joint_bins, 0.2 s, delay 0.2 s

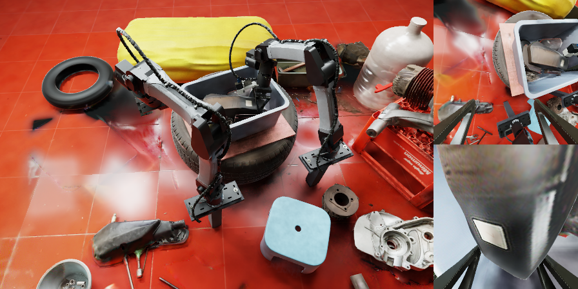R joints 18 117 93 -79 -22 -50, 300 -83 315, -32 29 -90, 84 -34 -41, 81. L joints 28 86 95 -86 26 33, 285 317 492, 39 -29 -88, -19 -95 23, 92. Camera -410 397 1207, 54 -21 -82, -39 -92 -1

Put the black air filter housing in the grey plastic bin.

128 127 128 127 128 128 255 128 128 128 128 128 128 255
